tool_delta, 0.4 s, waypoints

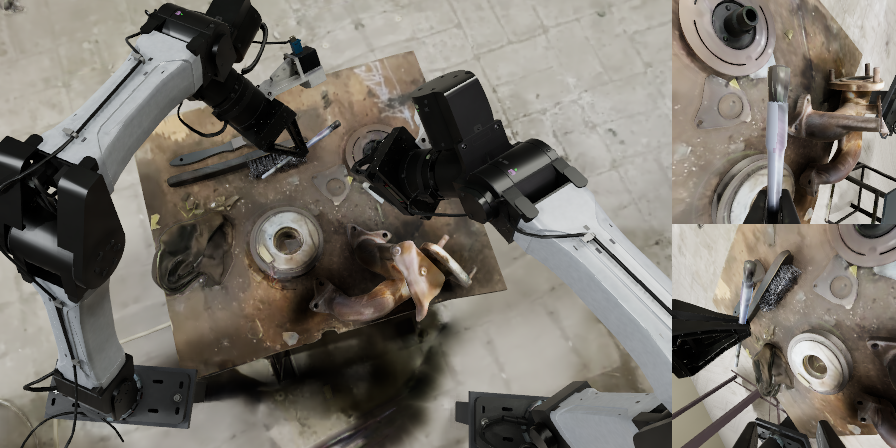R 50 640 261, -57 77 28, 66 64 -39, 35. L -45 700 327, 62 75 -24, 49 -60 -63, 8. Camera 844, 1 96 29, 100 -1 0

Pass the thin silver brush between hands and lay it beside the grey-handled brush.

R388554542462477434508 L471369452542480538492
